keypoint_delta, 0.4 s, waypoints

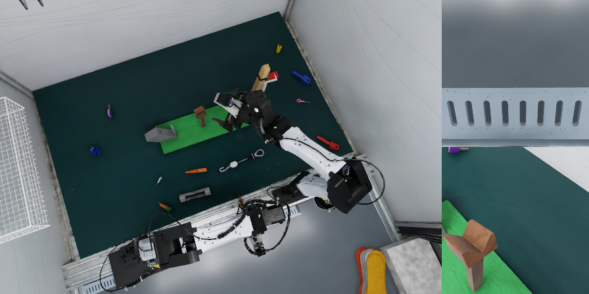R 0 897 370, -77 47 44, 40 -18 90, 91. L 103 1071 -18, 3 100 -5, -94 1 -33, 8. Camera 1093, 0 97 25, 100 0 0

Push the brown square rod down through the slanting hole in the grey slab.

R500500500 L501470499505500500491500496
